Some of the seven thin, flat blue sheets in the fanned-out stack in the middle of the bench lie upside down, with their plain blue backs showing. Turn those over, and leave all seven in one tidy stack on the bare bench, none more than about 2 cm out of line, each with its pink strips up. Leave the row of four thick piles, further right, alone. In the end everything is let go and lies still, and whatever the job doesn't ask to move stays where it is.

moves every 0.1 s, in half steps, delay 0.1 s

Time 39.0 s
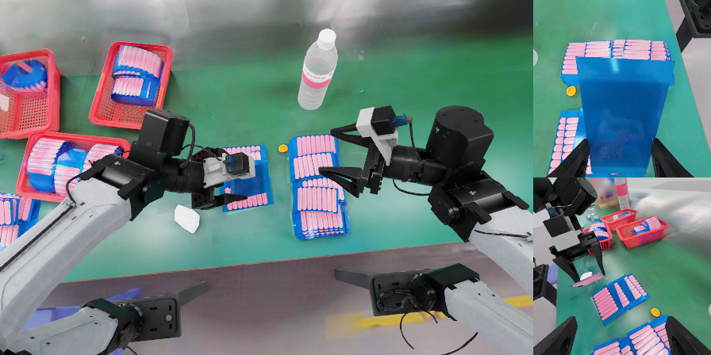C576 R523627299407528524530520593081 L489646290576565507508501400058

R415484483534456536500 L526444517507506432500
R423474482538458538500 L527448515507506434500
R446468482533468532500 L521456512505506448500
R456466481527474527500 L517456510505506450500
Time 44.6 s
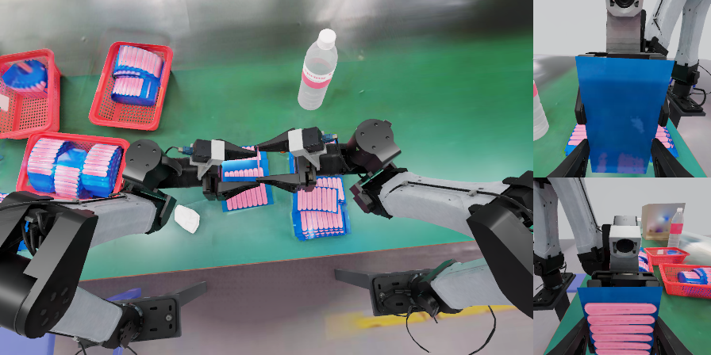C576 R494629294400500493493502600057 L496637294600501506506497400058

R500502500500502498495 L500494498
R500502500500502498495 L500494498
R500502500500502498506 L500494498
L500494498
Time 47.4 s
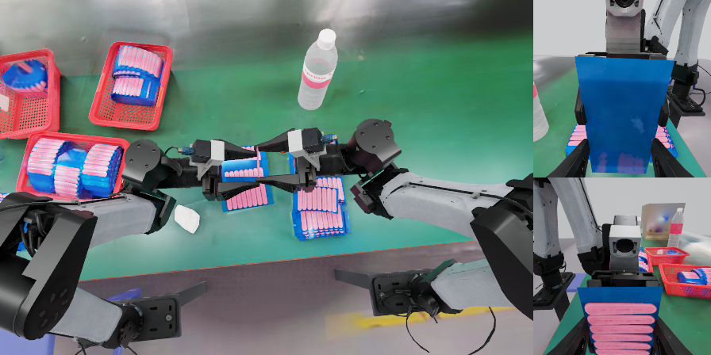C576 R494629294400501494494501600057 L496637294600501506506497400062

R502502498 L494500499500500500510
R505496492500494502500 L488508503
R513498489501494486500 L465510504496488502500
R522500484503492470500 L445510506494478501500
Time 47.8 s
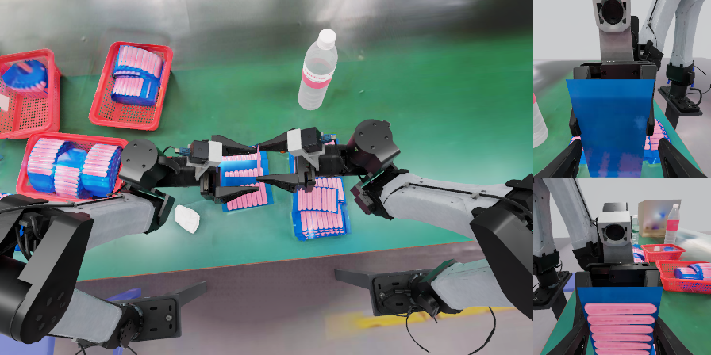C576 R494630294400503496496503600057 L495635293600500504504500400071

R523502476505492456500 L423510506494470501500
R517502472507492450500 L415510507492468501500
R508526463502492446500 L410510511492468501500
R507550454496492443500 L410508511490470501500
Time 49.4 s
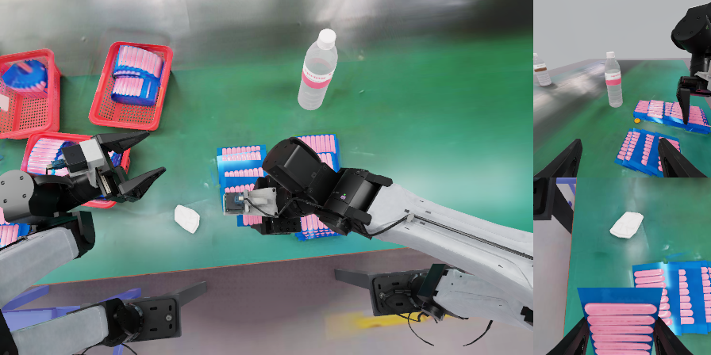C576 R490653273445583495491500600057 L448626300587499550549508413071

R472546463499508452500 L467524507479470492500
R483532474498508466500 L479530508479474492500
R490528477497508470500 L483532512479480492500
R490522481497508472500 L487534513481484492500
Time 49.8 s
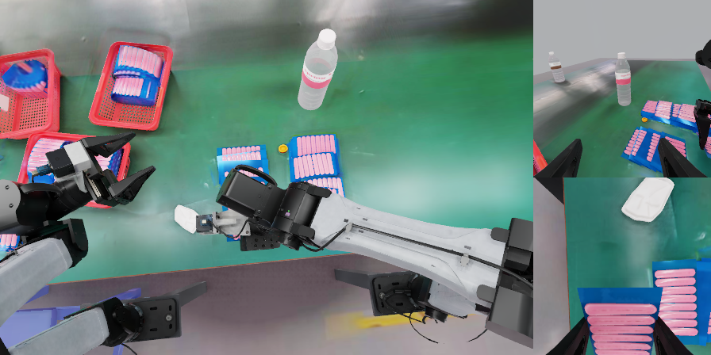C576 R488661269466594498492499600057 L445624299583499556555507417071

R482520478497506476500 L487534513481486492500
R482516478496504481500 L489534511483486492500
R490514479494504483500 L489534511483488492500
R490510485494506485500 L489534509483488492500
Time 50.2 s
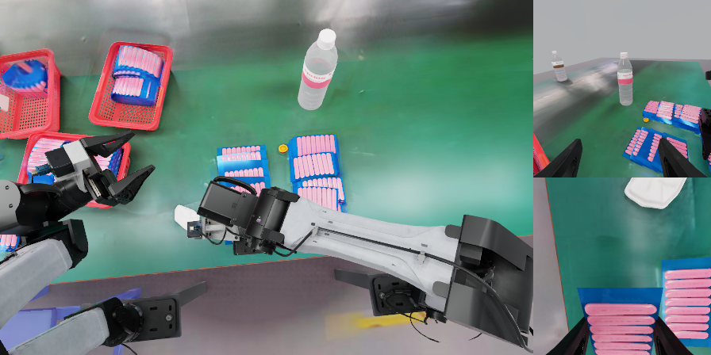C576 R487665267479598500492498600057 L445625299583499556556506418071

R488510485494506485500 L489532509483488492500
R488510483494504485500 L489532509483488492500
R490512481494504485500 L489532509483488492500
R490510481494504485500 L489532511483488492500
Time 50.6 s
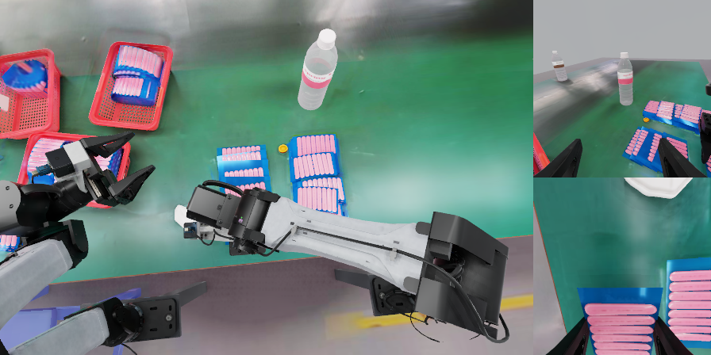C576 R486668267488599501493498600057 L445625299582499557557506418071

R492506481493504491500 L489532511483488492500
R492500483494504495500 L489532509483488492500
R492496483494504499500 L489532509483488492500
R488494483494504501500 L489532509483488492500
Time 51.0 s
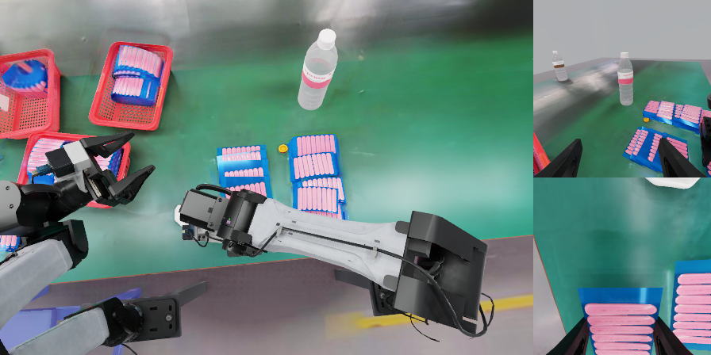C576 R487669267494600502493498600057 L445625299582499557557506418071

R484494482492502503500 L489532509483488492500
R484494484491502505500 L489532509483488492500
R484496484491502505500 L491528509485490494500
R484496484491502505500 L493520507488494495500
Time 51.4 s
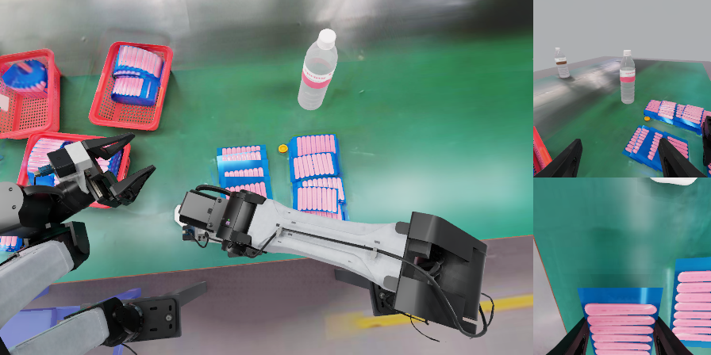C576 R487669267494600502493498600057 L444627300580500560560501420071

R484496484491502505500 L497512506492498497500
R484496484491502505500 L498508502
R484496484491502505500 L500506502
R484496484491502505500 L500504500
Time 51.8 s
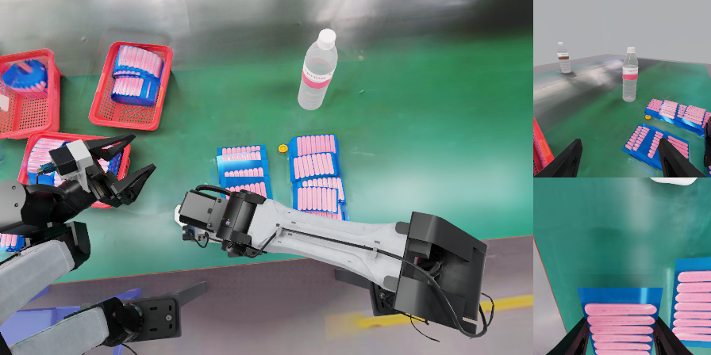C576 R487669267494600502493498600057 L444628300580500561561499420071

R486496484494502503500
R489498487494502503500
R495500489
R497500494
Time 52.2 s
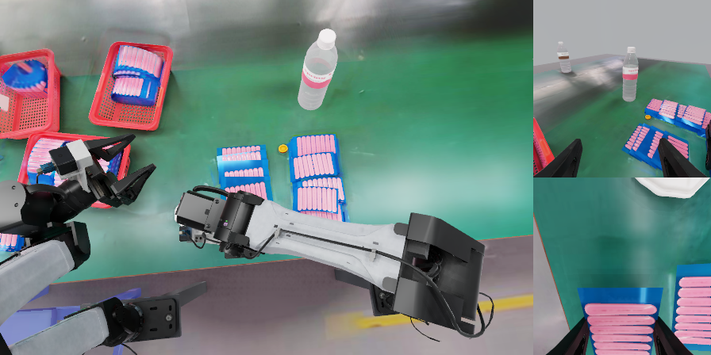C576 R485669266493600500494499600057 L444629300580501561561499420071

R499500494
R498500496
R498500496
R498500496
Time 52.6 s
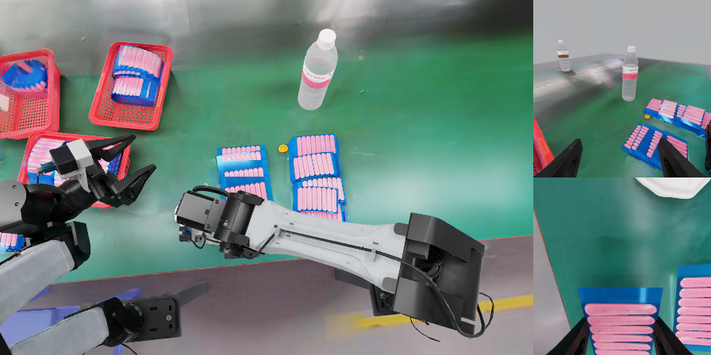C576 R485669266493600500494500600057 L444629300580501561561498420071

R498500496
R498500496
hold
hold
hold
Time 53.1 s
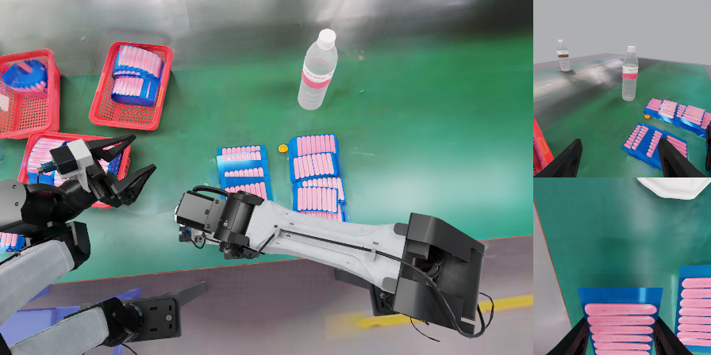C576 R485669265492600499495501600057 L444629300580501561561497420071

hold
hold
R487516493
R475532485
R475532487
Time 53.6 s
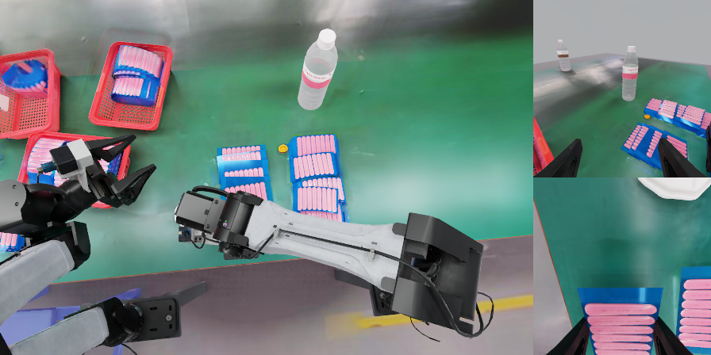C576 R484670264493600498495501600057 L444629300580501561561497420071

R483524492
R488506501502502504515
R489498505502502504515
R493492505502500504510
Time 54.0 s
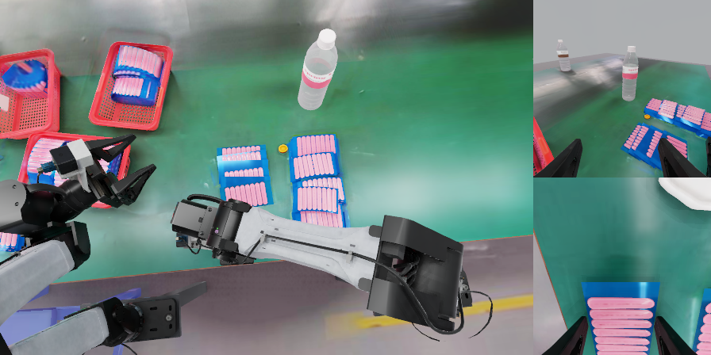C576 R483674263494600498495502600071 L444629300580501561561497420071

R494486503
R496466504
R496446504
R503434528506496499500
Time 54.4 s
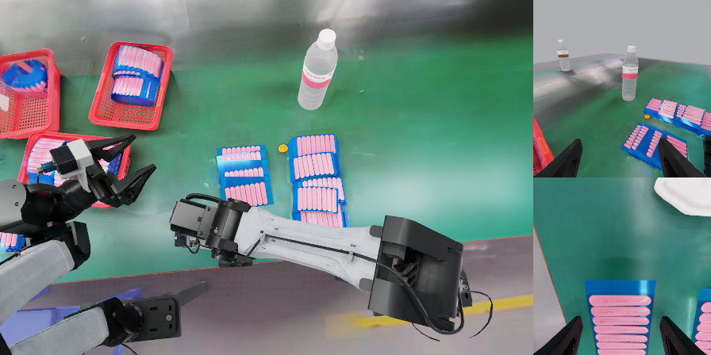C576 R482672263493600498495501600071 L444629300580501561561497420071

R511430551511492495500
R522446577515490494500
R531468592515488492500
R538488593515490488500
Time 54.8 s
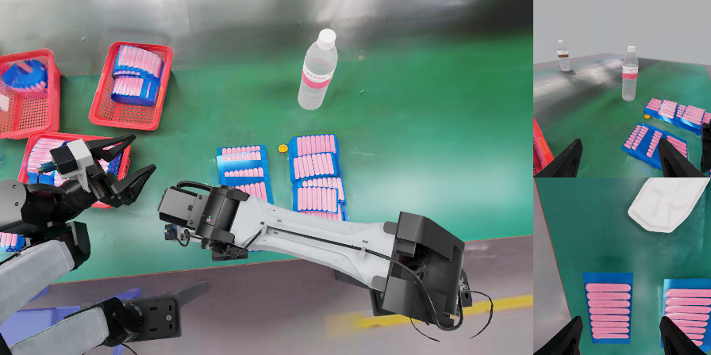C576 R481664270493600501492498600071 L444629300580501561561497420071

R532494580513488489500
R522508559511488489500
R519518544509488491500
R516522536509490491500
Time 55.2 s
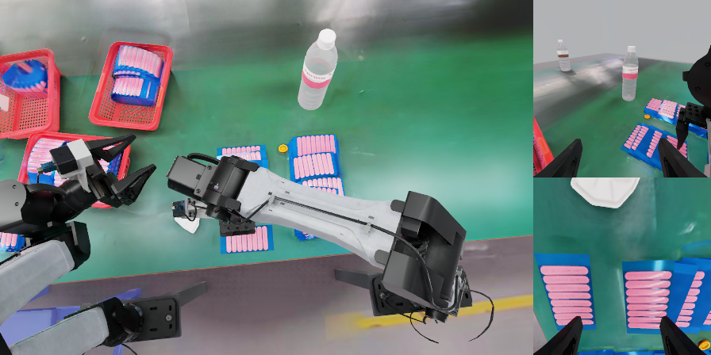C576 R483664279496600505489495599071 L444629300580501561561497420071

R515520534509492493500
R513518534509494495500
R511518533508494497500
R511518531508494497500
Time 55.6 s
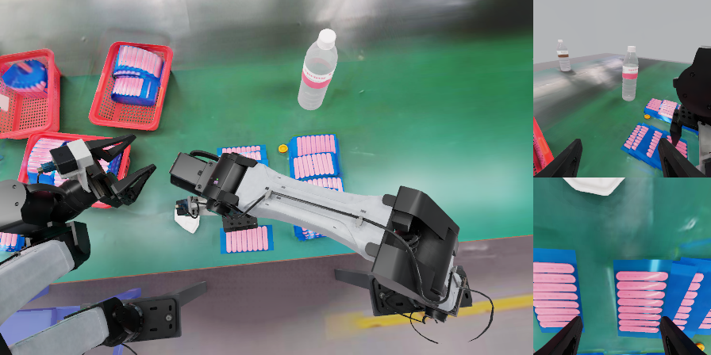C576 R484666282498600507485493599071 L444629300580501561561497420071

R513520532509494495500
R515520526507496495500
R516518522505498492500
R516514518505498494500
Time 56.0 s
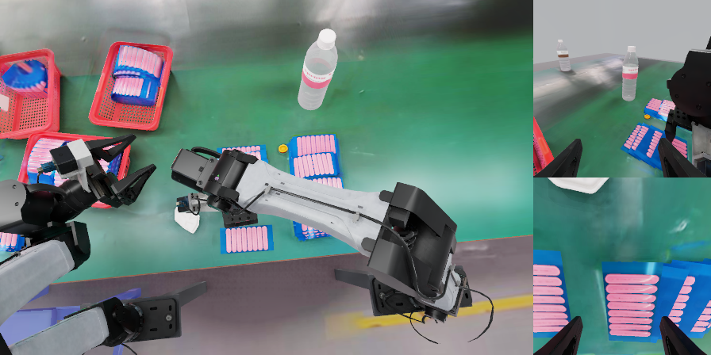C576 R484667284498600508484491598071 L444629300580501561561497420071

R514512516505498494500
R513508513504498496500
R513508513504498496500
R513508513
R515508514
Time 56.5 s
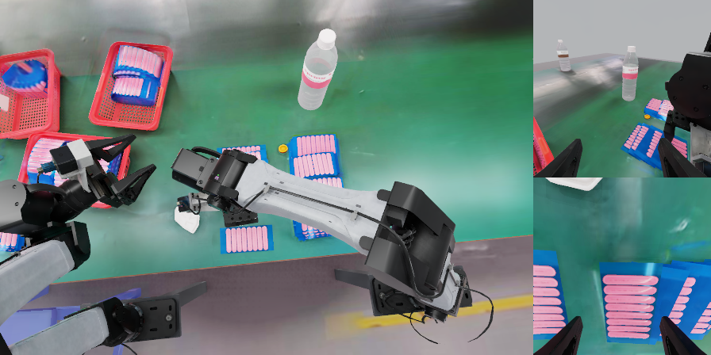C576 R484668285498600509483491598071 L444629300580501561561497420071

R515508514505500494500
R515508512505500494500
R515508512
R515508512
R515508512
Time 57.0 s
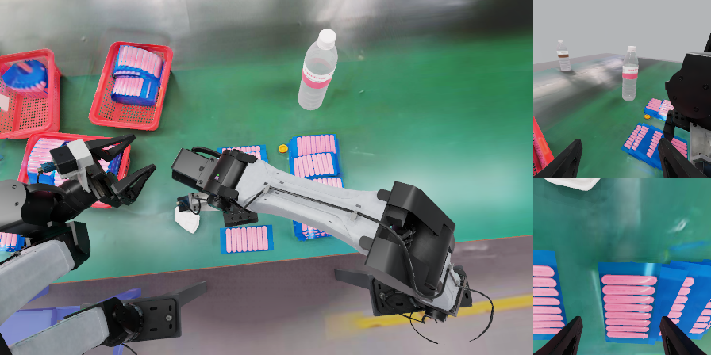C576 R484668285498600509483490598071 L444629300580501561561498420071

R515508512
R515508510
R511506507
R506502505
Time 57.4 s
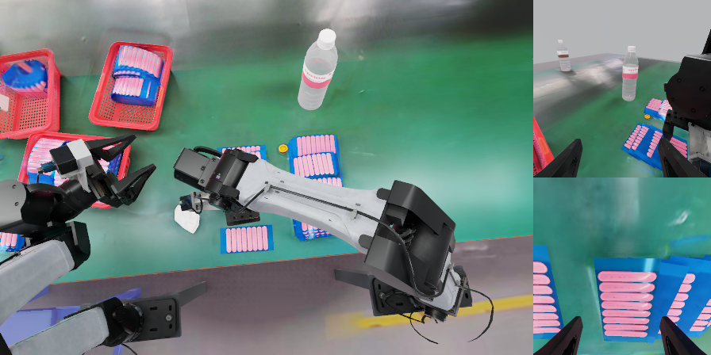C576 R486669286500599510483490598071 L444629300580501561561498420071

hold
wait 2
R502510504
R503518508500500504500
R501524508
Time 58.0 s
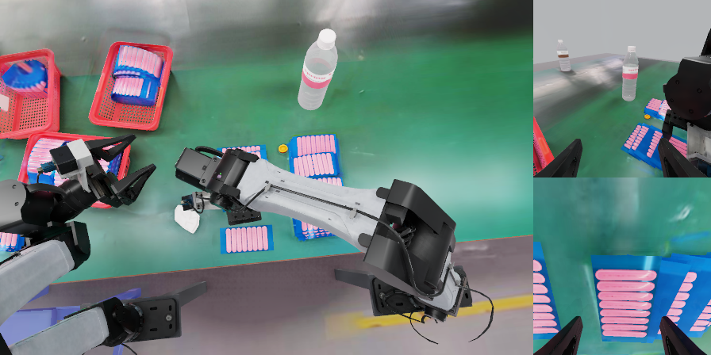C576 R486669286500599511483489598071 L444629300580501561561498420071

R499526508
R489520507
R490522503
R494522501
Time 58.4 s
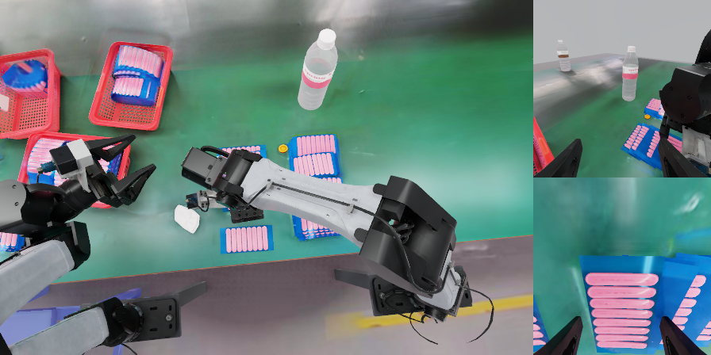C576 R487673288499599511483489598071 L444629300580501561561498420071

R496522502
R498522500498500500495
R498522500498500500495
R500524500498500500491
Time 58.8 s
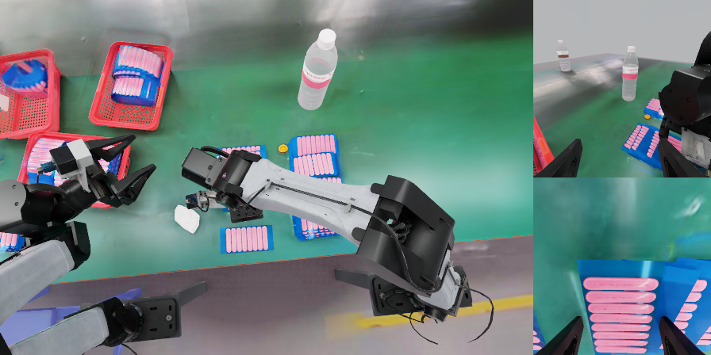C576 R487673288499599511483488598067 L444629300580501561561498420071

R500524500498500500491
R500524498498502498491
R502522496496502498491
R503510494496502498491
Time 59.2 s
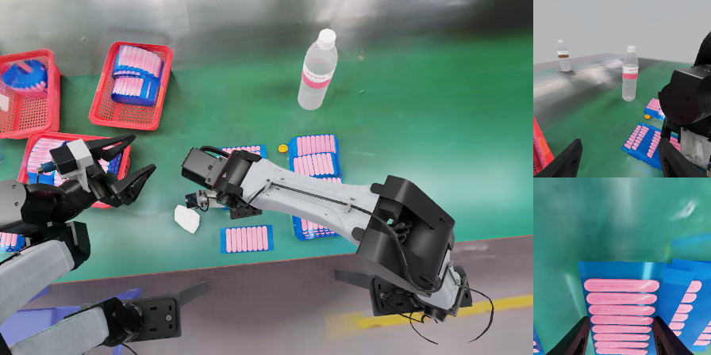C576 R486673289498599512483487598057 L444629300580501561561498420071

R503498492496500498491
R503474490496500498495
R503448488496500500495
R500426464492506499495
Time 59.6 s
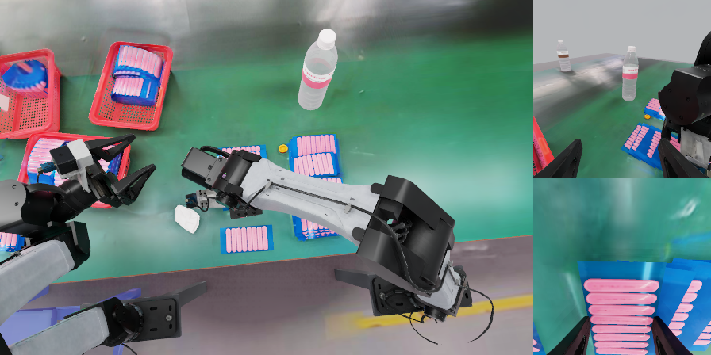C576 R487673288500599512483489598057 L444629300580501561561498420071

R494410441490510501506
R493424419488512503500
R490442400487512505500
R492460401487512505500
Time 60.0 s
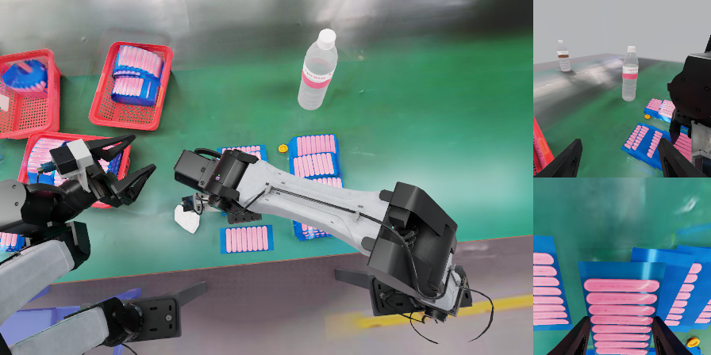C576 R486666281502600508486492599057 L444629300580501561561498420071

R497474415488512503500
R502478444492510503500
R500484458491510505500
R500488462493510505500
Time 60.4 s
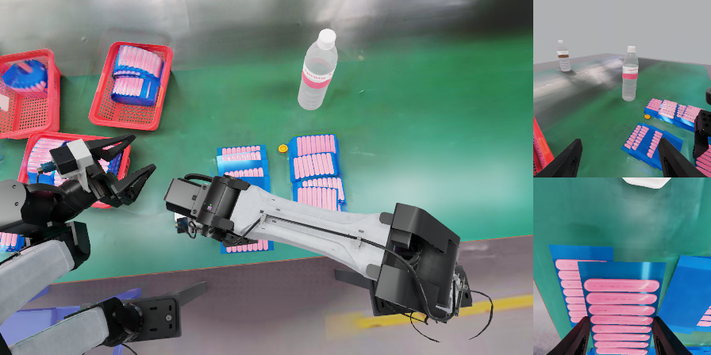C576 R487666272504600504489496599057 L444629300580501561561498420071

R494490461493508507500
R488488463493508509500
R485484466495506510500
R485484470495506510500
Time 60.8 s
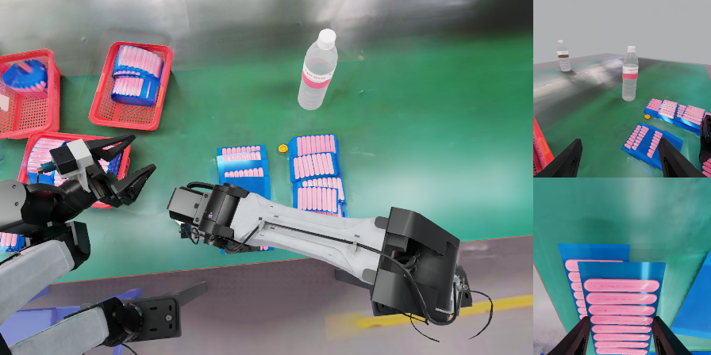C576 R488669268505600502492498600057 L444629300580501561561498420071

R487486470495506510500
R487488468495504510500
R489486473495504508500
R486480476495504508500
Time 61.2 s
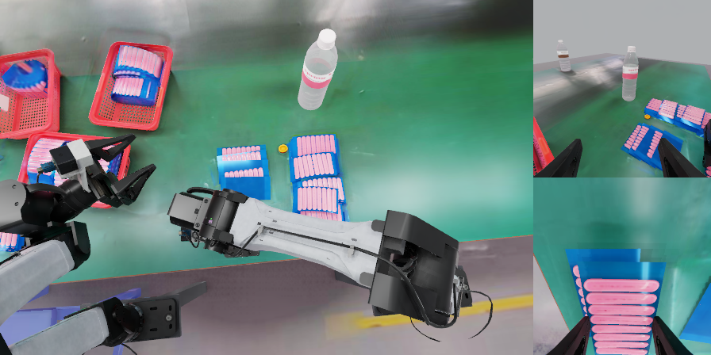C576 R488670266505600501493499600057 L444629300580501561561498420071

R488478483497502508500
R488478485497502508500
R488478485497502508500
R488478485497502508500
R488476485497502508500
R488478485497500508500
R488478485497500508500
R488478485497500508500
R488478485497500508500
R490478485497500508500
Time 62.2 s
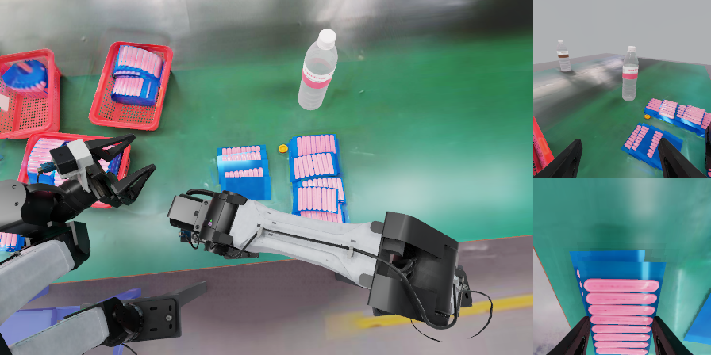C576 R487670265505600500494500600057 L444629300580501561561498420071

R489478487499500508500
R491480491499502506500
R494484495
R496488496
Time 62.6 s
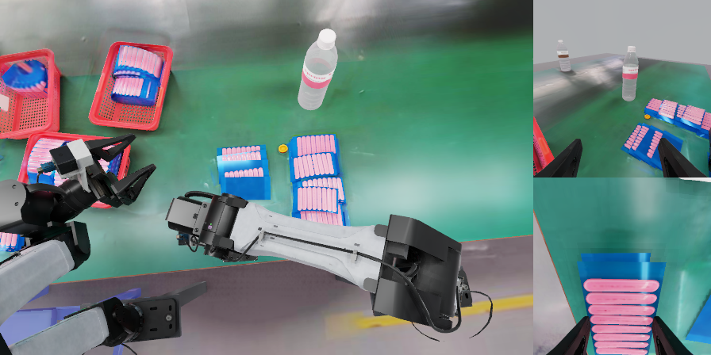C576 R486669264503600500494501600057 L444629300580501561561498420071

R496488498
R496488498
R496486498
R496488498
R496488498
R496486498
R496486498
R496488498
R496488498
R496488498
R497504494
R499522492
R499524492
R499518494
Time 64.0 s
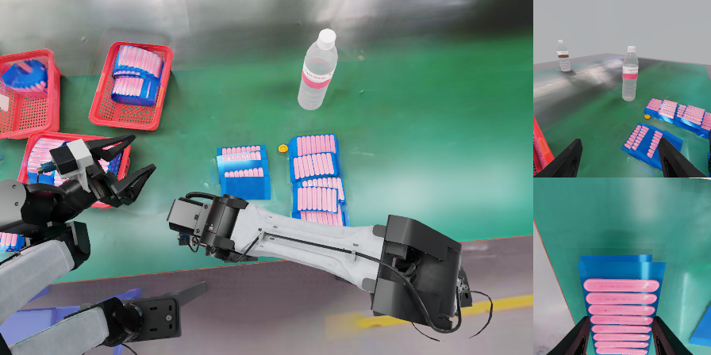C576 R487672263503600499495501600057 L444629300580501561561498420072

R492508497500500504516
R494506497500500504516
R498500496500500502510
R500494496
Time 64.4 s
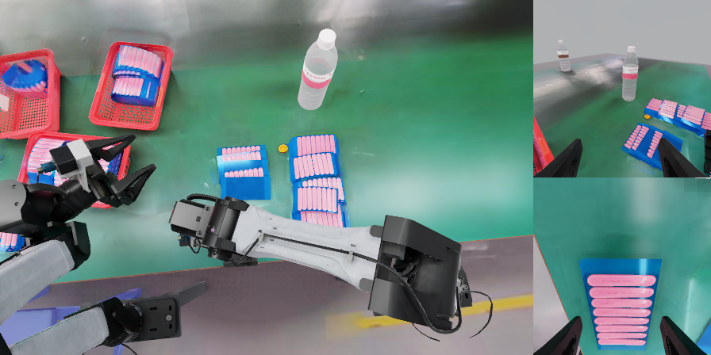C576 R486672263501600500495500600072 L444629300580501561561498420072

R500470496
R500450496
R500438516504498500500
R500434536506496503500
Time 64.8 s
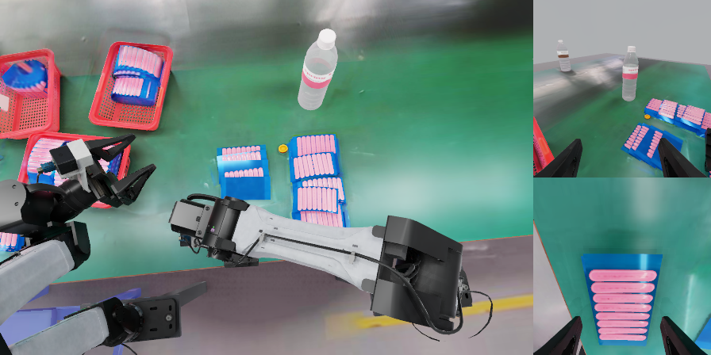C576 R486669264502600500495501600072 L444629300580501561561498420072

R509452563508496501500
R519470584510494497500
R522480595510496497500
R518490596510494497500
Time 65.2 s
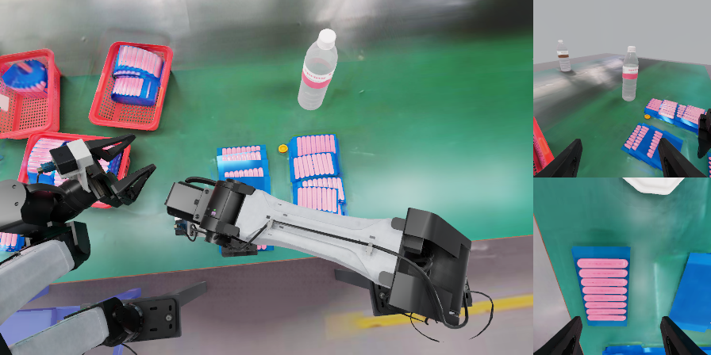C576 R487663273499600502494498600072 L444629300580501561561498420072

R513502586510490497500
R512512576509490495500
R511520564507490493500
R505522547505492492500
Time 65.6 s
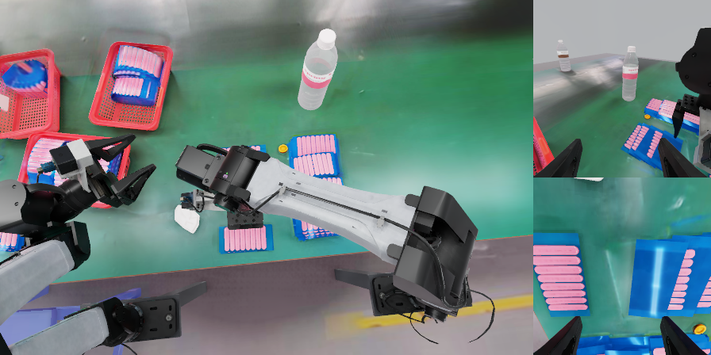C576 R488661283498600505493495600072 L444629300580501561561498420072

R504526537507494495500
R503528532506494497500
R503530532506496497500
R507536531505498494500
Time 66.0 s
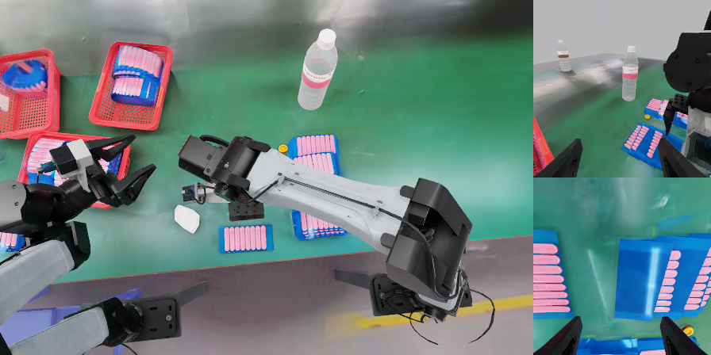C576 R488662287497600508490492599072 L444629300580501561561498420072

R511540527503498492500
R511542525503498492500
R514540524503498492500
R512538523503498492500
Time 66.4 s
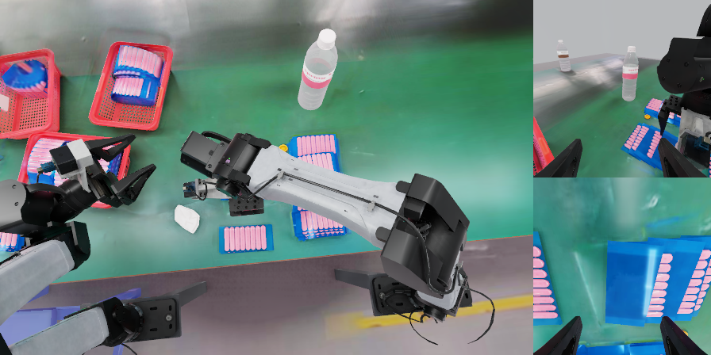C576 R488665290497600509489490599072 L444629300580501561561498420072

R512534519503498492500
R510530515503498492500
R511528513501500492500
R511526511501500494500
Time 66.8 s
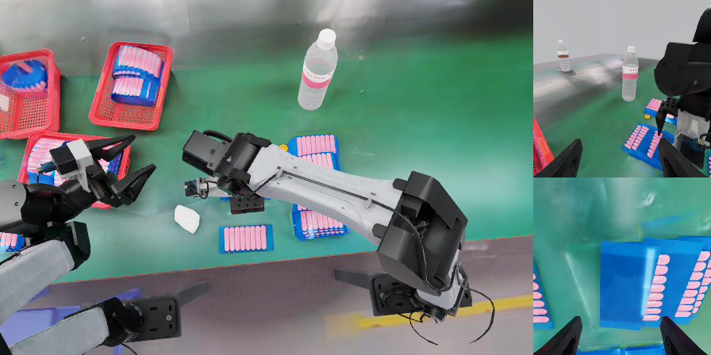C576 R488666291497599510489489599072 L444629300580501561561498420072

R511526509501500494500
R511526509501500494500
R511522511501500492500
R511520511501500494500
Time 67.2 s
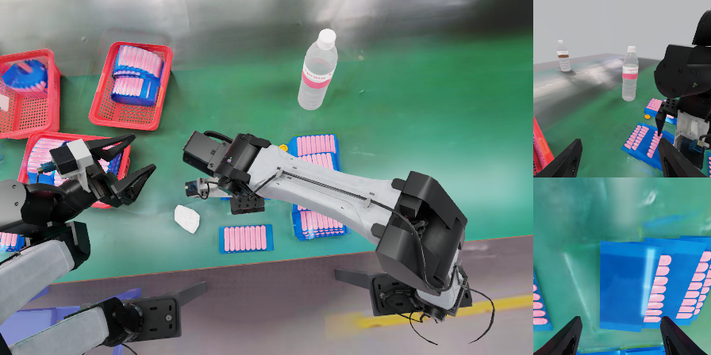C576 R488666291497599510489489599072 L444629300580501561561498420072

R511520511501500494500
R511520511501500494500
R511520511501500494500
R511520511501500494500
R511520509499500494500
R510518505499500494500
R506510501
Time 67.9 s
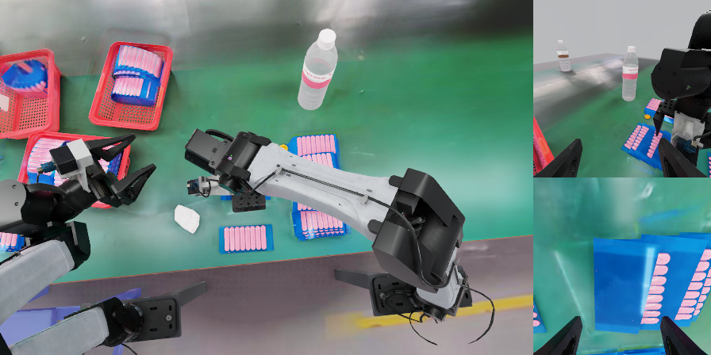C576 R489668292499599510489490599072 L444629300580501561561498420072

R502504498
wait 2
R504514496500510502500
R509526495500522504500
R506532497502520504500
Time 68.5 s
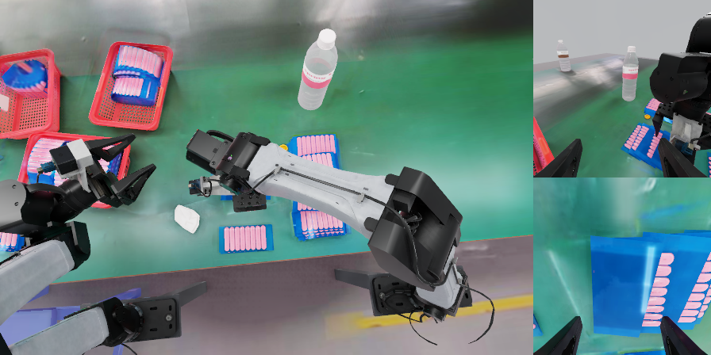C576 R490671292501600510491490599072 L444629300580501561561498420072

R496522504501516506500
R487514509503510508500
R489516509503508506500
R493522507502506504500
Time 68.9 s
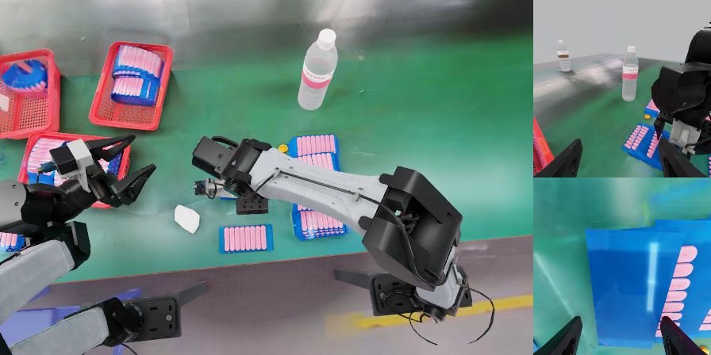C576 R491674291501600510495490599072 L444629300580501561561498420072

R491526507502506504500
R491528507502506504495
R491528507502506504495
R493528507502506504491
R495530508502504504491
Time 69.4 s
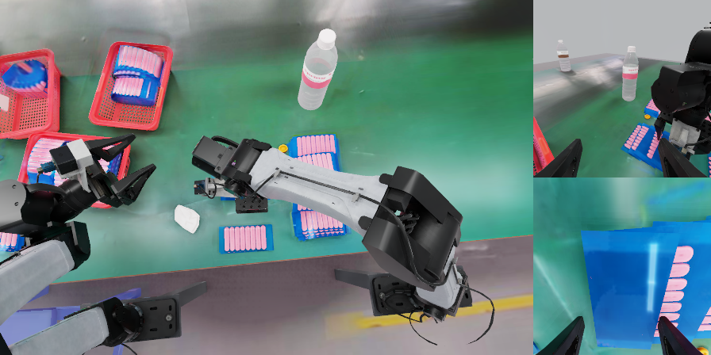C576 R491674292500599510496490599065 L444629300580501561561498420072

R495528506500504504491
R498528504500504502491
R498516502500504502491
R500504500498504500491
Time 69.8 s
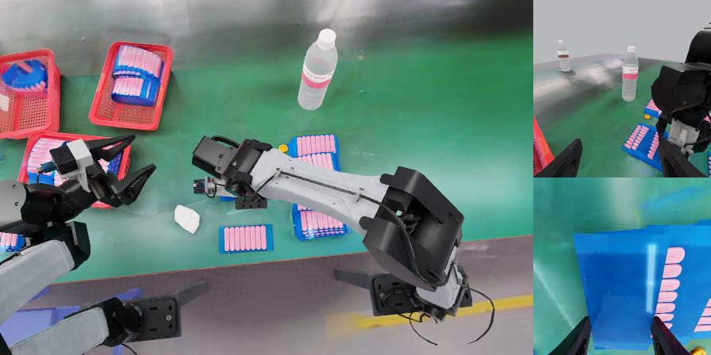C576 R490674292499599511496488599054 L444629300580501561561498420072

R500476496498504500491
R503448492498504500495
R501430494498504518495
R496416496496502536495
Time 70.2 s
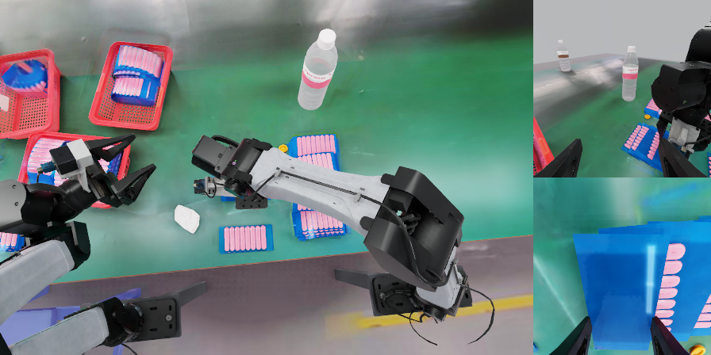C576 R491672292500599511496489599054 L444629300580501561561498420072

R496408498495500552506
R490404503496498560500
R481412504497494564500
R478420502497492566500
